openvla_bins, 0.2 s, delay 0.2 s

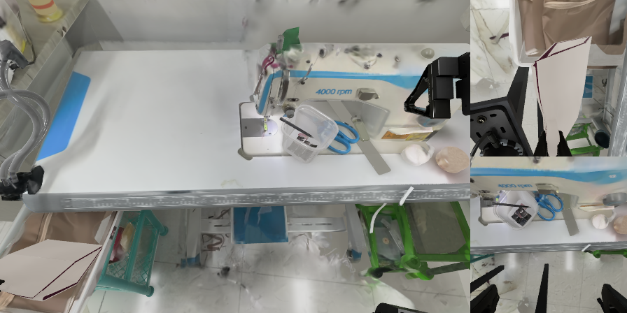R 282 -68 347, -2 6 100, 100 1 2, 93. L -377 203 408, 0 40 91, 12 -91 40, 9. Camera 566, 2 -51 -86

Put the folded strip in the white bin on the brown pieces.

128 128 128 128 128 128 255 111 137 142 143 130 127 0
